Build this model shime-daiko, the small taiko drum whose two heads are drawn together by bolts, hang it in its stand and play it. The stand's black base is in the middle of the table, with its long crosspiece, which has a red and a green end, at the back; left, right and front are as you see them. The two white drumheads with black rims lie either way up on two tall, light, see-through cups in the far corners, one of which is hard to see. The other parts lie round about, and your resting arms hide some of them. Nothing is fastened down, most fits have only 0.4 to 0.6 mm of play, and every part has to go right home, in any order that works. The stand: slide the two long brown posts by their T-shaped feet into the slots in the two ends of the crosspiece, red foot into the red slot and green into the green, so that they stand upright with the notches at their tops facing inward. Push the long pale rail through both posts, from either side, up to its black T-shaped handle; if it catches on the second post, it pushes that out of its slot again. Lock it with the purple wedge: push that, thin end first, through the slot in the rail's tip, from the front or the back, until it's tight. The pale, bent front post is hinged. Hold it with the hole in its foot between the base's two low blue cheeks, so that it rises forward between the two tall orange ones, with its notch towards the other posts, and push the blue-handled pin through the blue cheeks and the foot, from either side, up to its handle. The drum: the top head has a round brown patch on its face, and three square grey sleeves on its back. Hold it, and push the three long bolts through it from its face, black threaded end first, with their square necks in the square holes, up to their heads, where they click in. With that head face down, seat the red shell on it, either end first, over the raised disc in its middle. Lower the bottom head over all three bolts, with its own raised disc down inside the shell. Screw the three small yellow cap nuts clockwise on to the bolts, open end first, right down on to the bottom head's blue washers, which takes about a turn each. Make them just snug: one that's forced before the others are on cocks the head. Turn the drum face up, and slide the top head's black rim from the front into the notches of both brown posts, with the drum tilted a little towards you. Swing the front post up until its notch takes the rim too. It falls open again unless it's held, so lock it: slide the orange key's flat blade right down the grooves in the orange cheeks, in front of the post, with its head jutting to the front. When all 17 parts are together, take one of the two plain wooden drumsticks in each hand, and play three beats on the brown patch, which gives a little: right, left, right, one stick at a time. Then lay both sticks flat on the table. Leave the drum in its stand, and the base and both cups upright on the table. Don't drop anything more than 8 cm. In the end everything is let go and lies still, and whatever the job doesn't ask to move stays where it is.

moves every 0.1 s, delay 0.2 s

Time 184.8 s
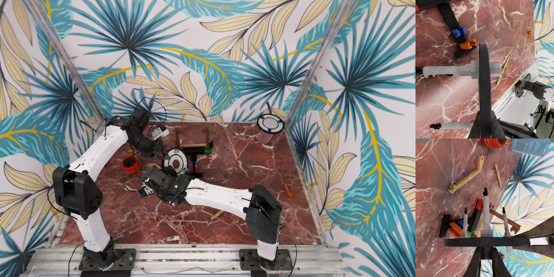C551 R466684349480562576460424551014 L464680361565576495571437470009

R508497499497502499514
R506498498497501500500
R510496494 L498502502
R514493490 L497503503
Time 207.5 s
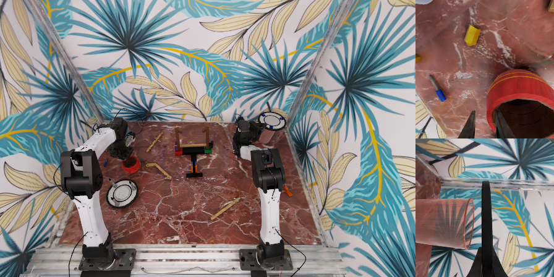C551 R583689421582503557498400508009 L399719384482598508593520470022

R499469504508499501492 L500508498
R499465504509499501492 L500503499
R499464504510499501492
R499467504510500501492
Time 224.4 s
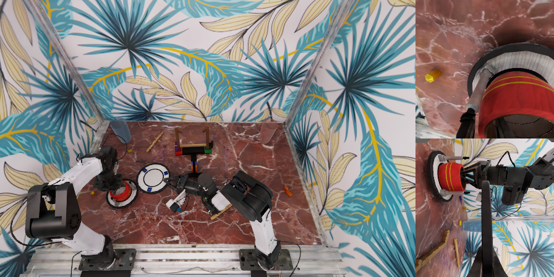C551 R460696345404500527500400499009 L397718341480598498598520506022

L491454500502496497514
L482453495501493494514
L480459493501492492508
R487500498 L474468491501492490500
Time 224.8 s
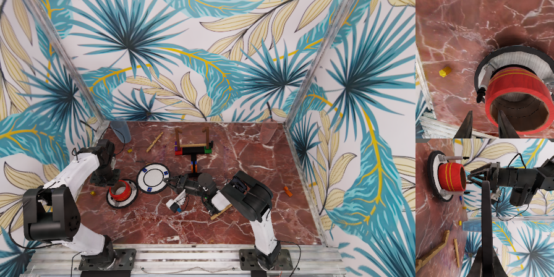C551 R460696345404500527500400499009 L396709343480598500598519508032

R473500496 L471476490501493488500
R468501496 L471480493501494488500
R464502494 L469484496502495488500
R465504496 L469488498501496487500
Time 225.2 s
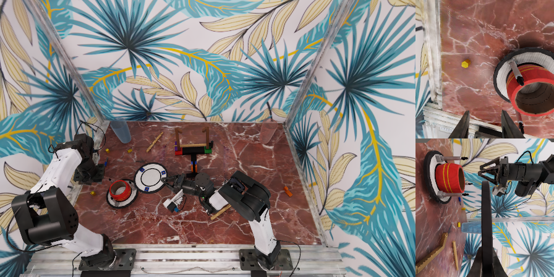C551 R455696345403499526500400498009 L385700341487599499597513522036

R469504499499503499492 L471490498502496488500
R466504498499503499492 L484491499502498491500
R463505498499503499492 L499492500502502493500
R468504499499503499492 L506492501502503495500
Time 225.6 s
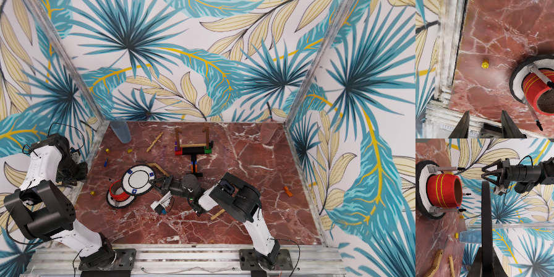C551 R444696343403499525501400498009 L372698340495600498595505531036

R466505498 L505492502502503496500
R466506498 L503492503502502497500
R469505499 L503492503502502497500
R472507497 L503494503502501497500
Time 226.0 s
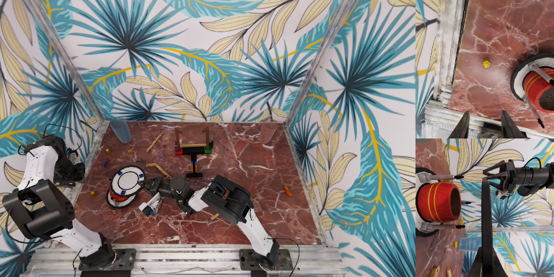C551 R432697342403499526501400498009 L372698340498600498595503531036

R477508498 L502497501
R479508499
R481507499
R484504498
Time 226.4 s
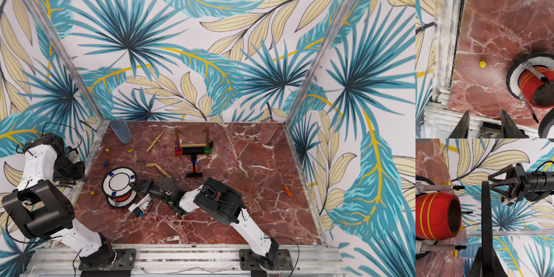C551 R423700341404500526500400499009 L373696341500600500596500529036

R489501498
R494502498
R497504499
R498505499
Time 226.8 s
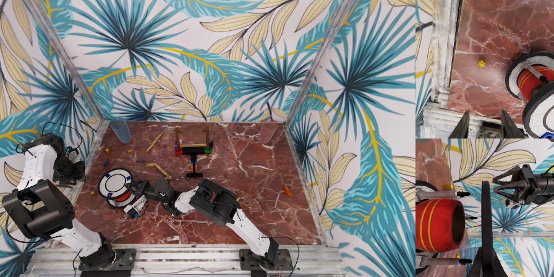C551 R419702341404501527499400499009 L373696341501600500596499529036

R498504499
R498502499
R498499499501500503492
R498495499502500504492
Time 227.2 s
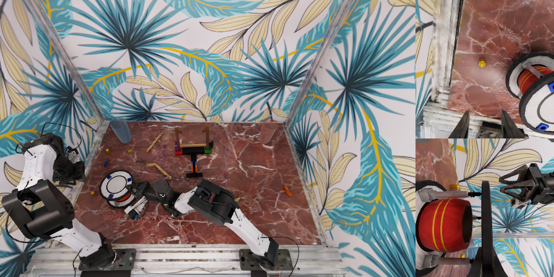C551 R419706341404503527497400500009 L373696340501600500596499529036

R498491499502500504492
R498489499502500505492
R498488499502500505492
R498488499502500505492
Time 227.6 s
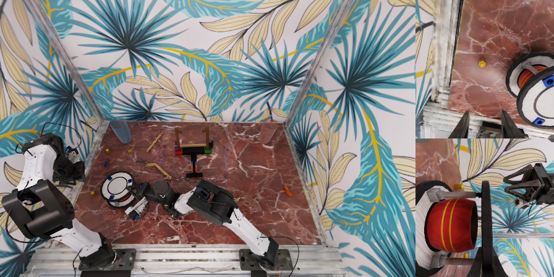C551 R419708341404504527496400501009 L373696340501600500596499529036

R499490499502500504492
R499493499
R499497499
hold
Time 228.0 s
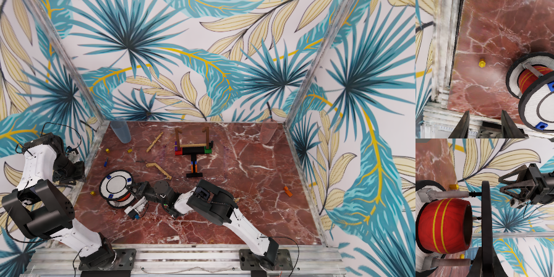C551 R418706341404501527499400499009 L373696340501600500596499529036

hold
hold
R500502500
hold
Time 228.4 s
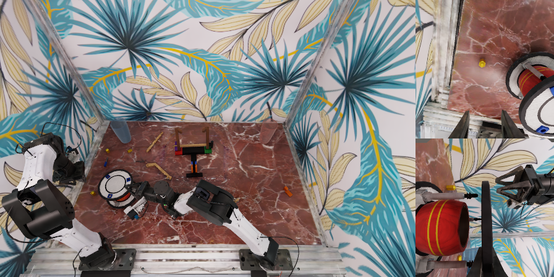C551 R418705341404499527500400499009 L373696340501600500596499529036

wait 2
R500504499
R500507498
R499509498
R499509498
R500505499
hold
R500496500
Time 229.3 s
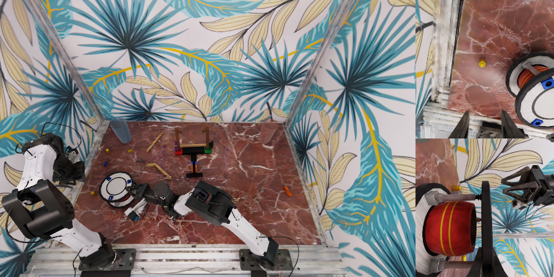C551 R418709340404501527498400499009 L373696340501600500596499529036

R500496500
R500496500
R500497500
R500498500
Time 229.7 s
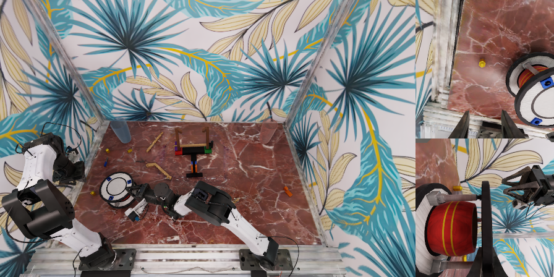C551 R418709340404501527499400499009 L373696340501600500596499529036

hold
hold
hold
hold
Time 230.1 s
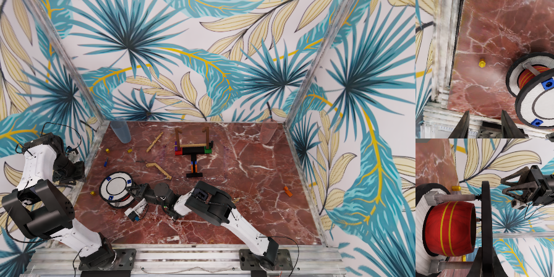C551 R418708340404500527500400499009 L373696340501600500596499529036

R501500501
R501501503500501500492
R501502503
R501503503
R501505503
R501507502
R501509502
R501510502
R501510502
R501509502
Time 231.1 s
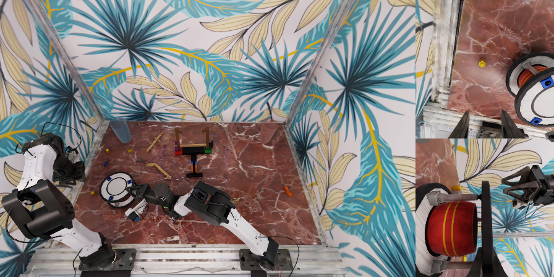C551 R418709341404500527500400499009 L373696340501600500596499529036

R501510502
R501510502
R501508502
R501505502
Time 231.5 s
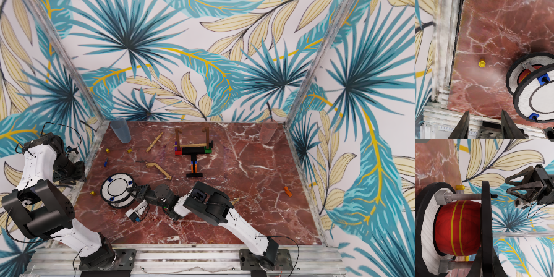C551 R418712341404500528500400499009 L373696340501600500596499529036

R501503502
R501503502
R501503502
R501503502
R501503502
R501502502
hold
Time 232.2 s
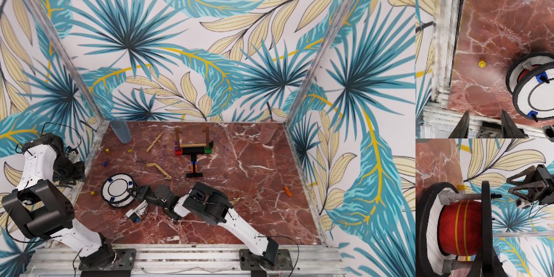C551 R418713341404500528500400499009 L373696340501600500596499529036

hold
R500501500499500500518
R500500500499500500518
R500501500499500500515
R501504499
R501505499 L499513501500503500500
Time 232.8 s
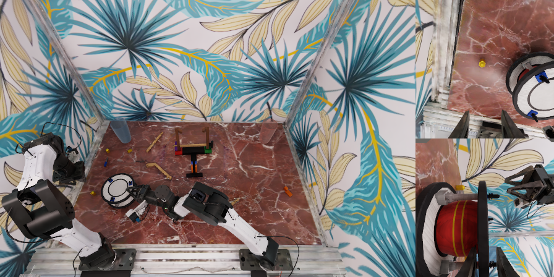C551 R418712341404498528501400498025 L373696340501600500596499529036

R501505500 L498526503500506500500
R509506497 L497538503499509500500
R517506495 L498545502498510500500
R516505495 L498532502500508500500
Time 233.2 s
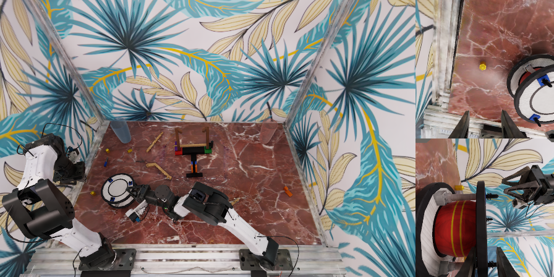C551 R418712341404498528502400499025 L373699341500600500596499527036

R516496496 L497528503501508501500
R515490497 L497525503501508501500
R518491497 L498528501500508500500
R513489498 L499523499499506500500
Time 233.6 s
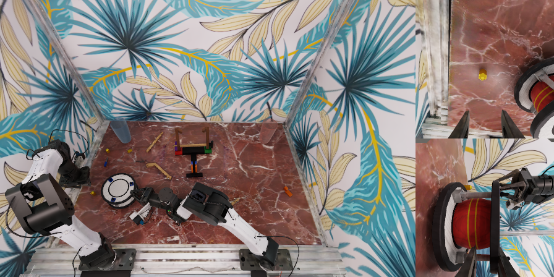C551 R422716339404500528500400500025 L372709342501600500598499520036

R511485499 L499519499499505500500
R511483499 L499517498500504500500
R512484498 L500518497499504500500
R510483497 L501518495498504499500
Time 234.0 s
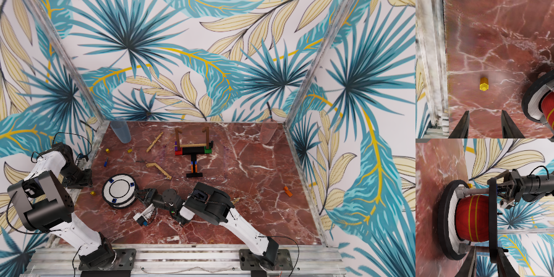C551 R426716338404500528500400500026 L371715344500600501599500515036

R508480497 L501516496498504499500
R507476496502498502500 L502515496498504500500
R508475497502498503500 L502516495498504500500
R507477497502498503500 L503515494498503499500
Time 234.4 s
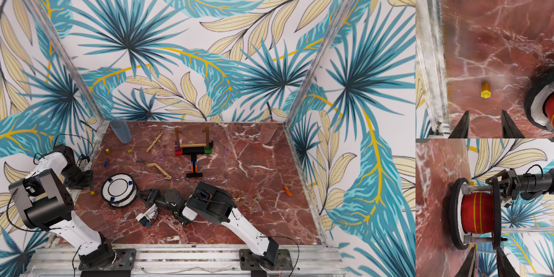C551 R429716338404503529497400501026 L370718344500600501599500512036

R504480497502498503500 L503512494498503499500
R502482497502498502500 L503508494
R502483497502498502500 L503507494
R502483497502499502500 L503507493
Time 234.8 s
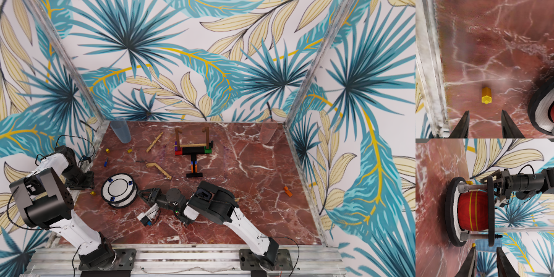C551 R430715338404502529498400501026 L370720344500600501600500510036

R502483497502499502500 L503507493
R501485498502499502500 L503506493
R500490499 L502503496
L501501498
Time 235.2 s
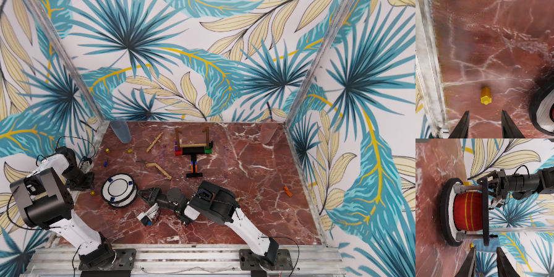C551 R430712337404501528499400500026 L370721344500600500600500509036

R501503499
R501503500
hold
hold
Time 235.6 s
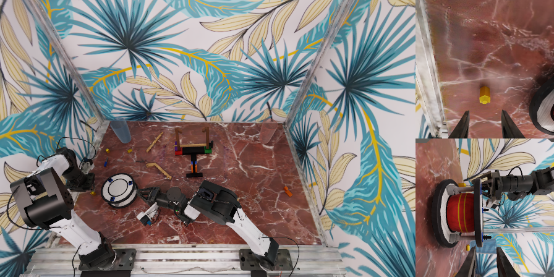C551 R430710337404500527500400500026 L371722343501600499600499508036

hold
L500507500
L500513500500499501500
L500517500
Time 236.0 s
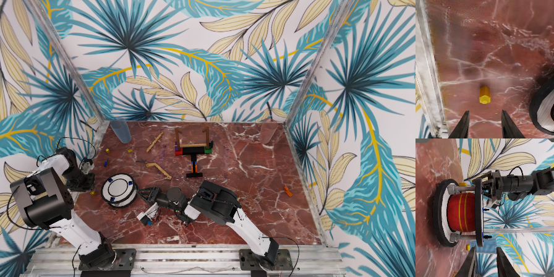C551 R430710337404500527500400499026 L371722343501600499600499508036

L499514501
L498511504
L498508505
L499509504
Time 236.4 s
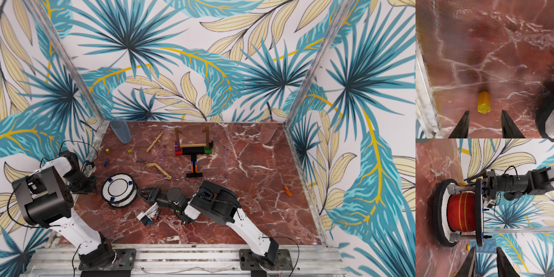C551 R430710337404500527500400499026 L371727342501600498600499508036

L500509503
L500510502
L500507503
L500504503
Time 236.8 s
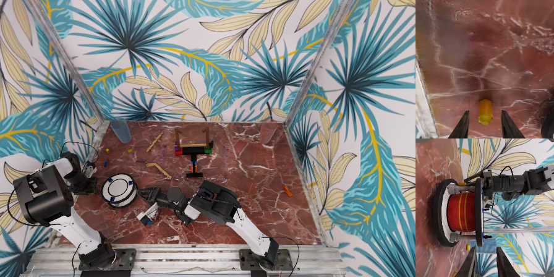C551 R430710337404500528500400499026 L371730342500600499600500508036

L500501503
L500500503
hold
hold
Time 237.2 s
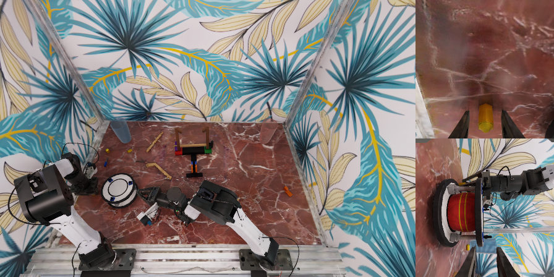C551 R430710337404500528500400499026 L371731342500600499600500508036

hold
L501500502
L501500502
L501500502500500500464
L501499502500500500464
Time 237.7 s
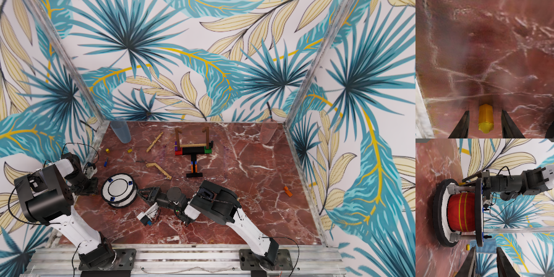C551 R430710337404500528500400499026 L371731342500600499600500509036

L501499502500500500485
L500499503500500500486
L500499503501501500486
L500499503501501500486
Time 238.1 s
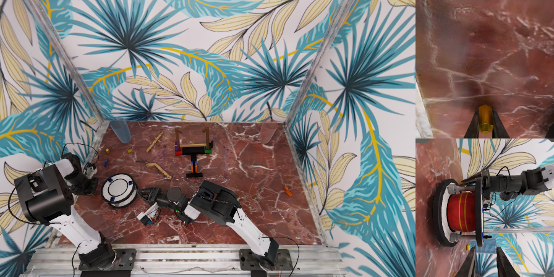C551 R430710337404500528500400499026 L371731342500600499599500510014

L500499503
L500499503
L500499503
L499499502
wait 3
L500479500
L500459500
L504444488500497500490
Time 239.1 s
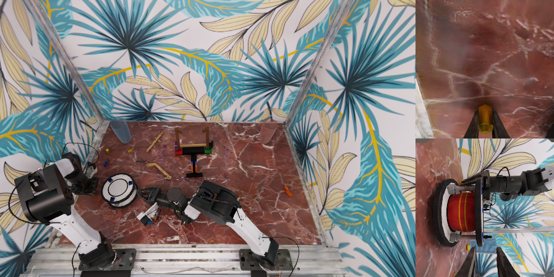C551 R430710337404500528500400499026 L370731343500600499600500510015

L510437474500494499490
L518438460499491498490
L523442456497489497490
L531454461497488497490
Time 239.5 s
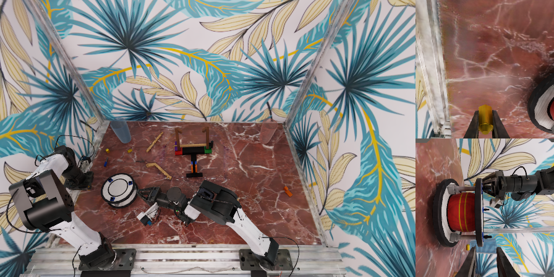C551 R430710337404500528500400499026 L371716342498600502599502511014

L537464468497489497490
L539474474497490497490
L544485480497491497490
L547492482497489497490
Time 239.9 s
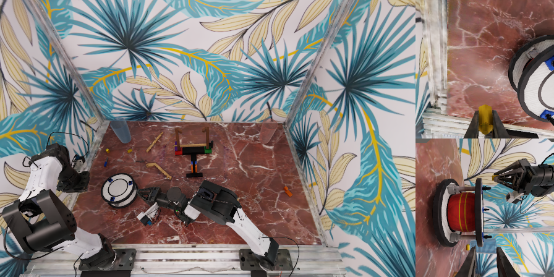C551 R430710337404500528500400499026 L378702334498600503598502519014

L546497484497489497490
L543500485497488497490
L537501487497488498490
L532502487498488498490
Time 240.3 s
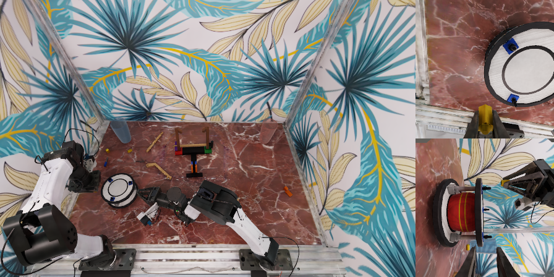C551 R430710337404500528500400499026 L392698332499600502597501522014

L526502488498489499490
L521502488498490499490
L513506489498489499490
L506509488498488499490
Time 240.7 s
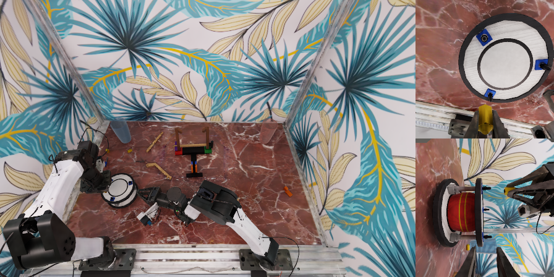C551 R430710337404500528500400499026 L402698332500600502596500528014

L502511489498487499490
L501511492499488499490
L501510494500489500490
L501511494500489500490
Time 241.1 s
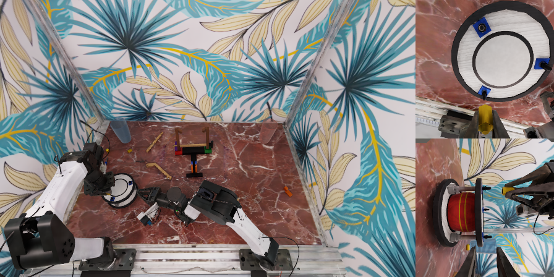C551 R430710337404500528500400499026 L404700330500600500593500536014

L501509494500491500490
L501506495500470499490
L501504495501450499490
L501503494500432499490
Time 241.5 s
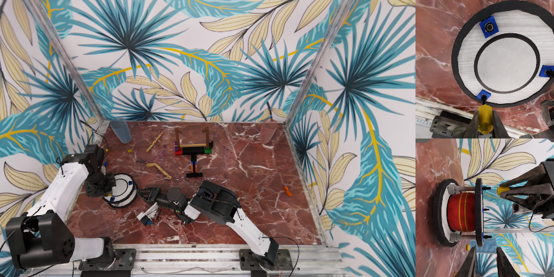C551 R430710337404500528500400499026 L404703330500600500589500545015

L501503493500423499490
L501502493499418498490
L501502492499415498490
L501502492499414498490
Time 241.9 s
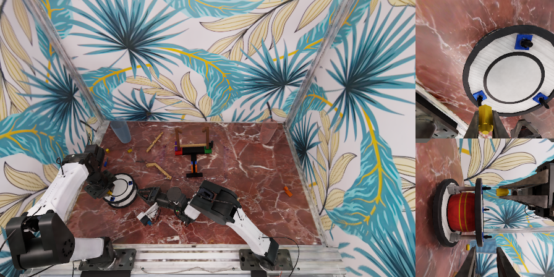C551 R430710337404500528500400499026 L404703331500600502549499587014

L501502492499413498490
L501503492499436499490
L501503491499459499490
L501503491499478499490
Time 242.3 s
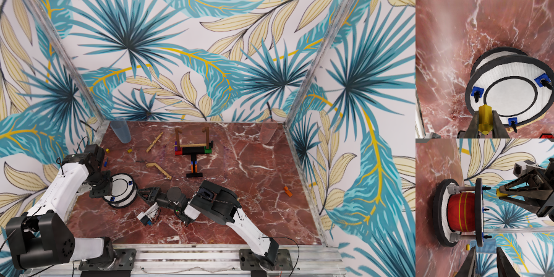C551 R430710337404500528500400499026 L404703332500600502474498597014

L501502490498488499490
L501502490498493499490
L501502490498496499490
L502502490498498499490
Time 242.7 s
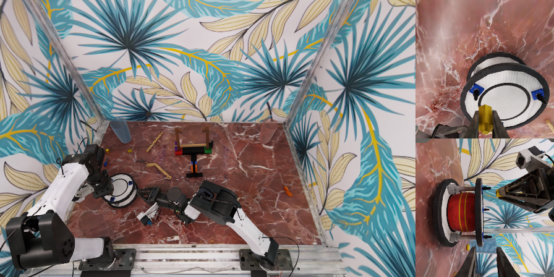C551 R430710337404500528500400499026 L404703332500600503452497588014

L502501493
L501501495
L500501496
L500501497
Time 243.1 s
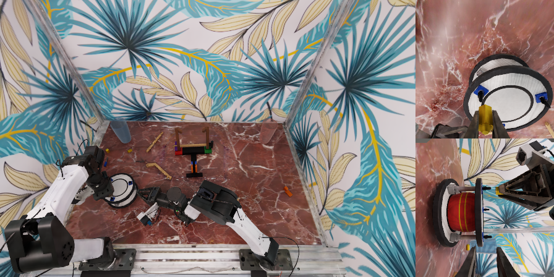C551 R430710337404500528500400499026 L405703331500600503449498586014

L500501497
L500500499
hold
hold
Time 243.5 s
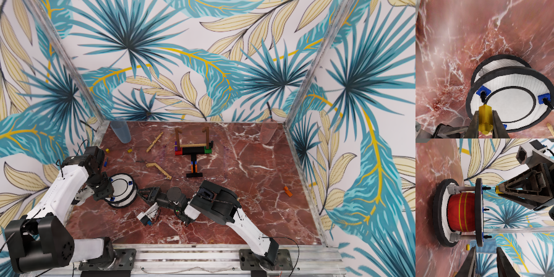C551 R430710337404500528500400499026 L405703330501600501449499586014

hold
hold
L500503500500498501490
L499506499499497500490
L499507499499497500490
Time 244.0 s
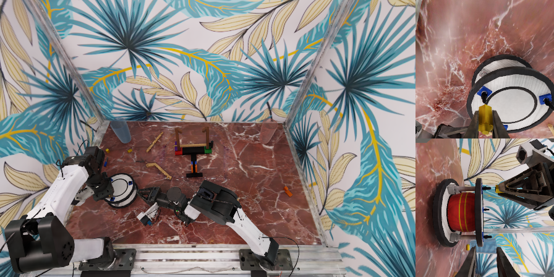C551 R430710337404500528500400499026 L405703330501600501450500586015

L499505501
L499503503
L499505504501497501490
L499508504
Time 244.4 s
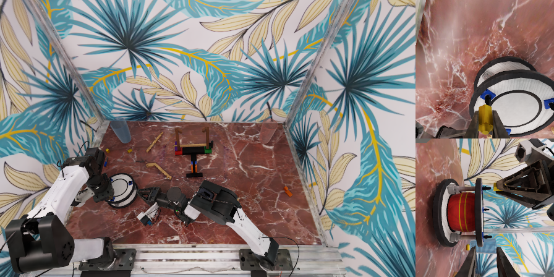C551 R430710337404500528500400499026 L405705329501600499449501586015

L499511504
L499511504
L499510504
L499510503
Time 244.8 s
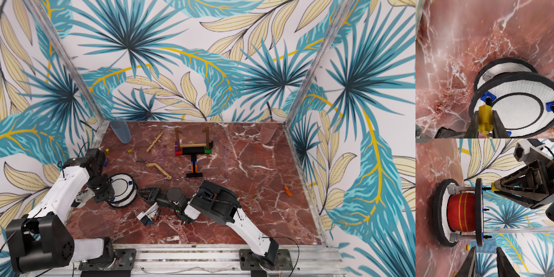C551 R430710337404500528500400499026 L405705329501600500448501586015

L499510503
L499510503
L499510503
L499510503
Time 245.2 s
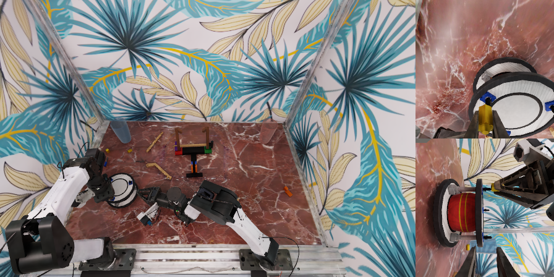C551 R430710337404500528500400499026 L405706329501600501448500586015

L499510503
L499510503
L499504504
L500499505499499501490
L499500506
L498500506
L498500507
L498500507
L499502507
L498503507
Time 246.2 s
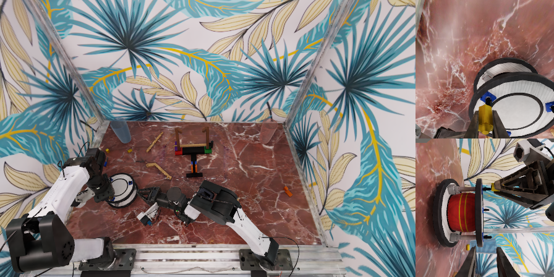C551 R430710337404500528500400499026 L405705329501600499448501585015

L498503507
L498503507
L499503507
L499503507
L498503506
L498503506
L498503506
L498503506
L499499505
L500496505
L500496505
L500497505
L500496505
L500496505
